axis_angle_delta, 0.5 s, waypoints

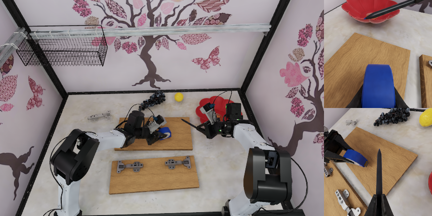R 375 -225 140, 43 67 -61, 63 -70 -33, 8. L 388 -55 80, 27 -82 -50, -95 -33 3, 30. Camera -115 -47 891, 63 -1 -77, -2 -100 -1

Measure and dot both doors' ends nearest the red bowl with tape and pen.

right position: 3.5 5.1 -3.3; rotation: -0.04 -0.69 0.73 19.8; gripper: 0.0
left position: 0.8 3.3 2.7; rotation: -0.49 -0.48 0.72 8.7; gripper: 0.0
